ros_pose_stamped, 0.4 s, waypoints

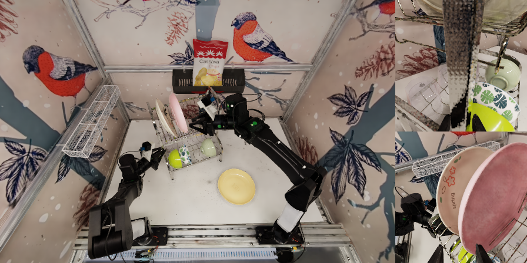R 346 78 401, 21 94 -25, 94 -27 -20, 30. L 345 243 201, 77 -63 -11, -63 -77 2, 21. Camera -111 62 898, 64 0 -77, -1 -100 -1
right_pose: {position: {x: 0.3463, y: 0.0783, z: 0.4007}, orientation: {x: -0.667, y: -0.427, z: -0.434, w: 0.430}}
right_gripper: {position: 0.0298}
left_pose: {position: {x: 0.3454, y: 0.2432, z: 0.2009}, orientation: {x: 0.703, y: -0.243, z: 0.627, w: 0.232}}
left_gripper: {position: 0.0209}

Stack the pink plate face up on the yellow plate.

right_pose: {position: {x: 0.3607, y: 0.1199, z: 0.3906}, orientation: {x: -0.667, y: -0.428, z: -0.436, w: 0.427}}
right_gripper: {position: 0.0304}
left_pose: {position: {x: 0.3453, y: 0.2425, z: 0.2037}, orientation: {x: 0.695, y: -0.247, z: 0.636, w: 0.228}}
left_gripper: {position: 0.0000}
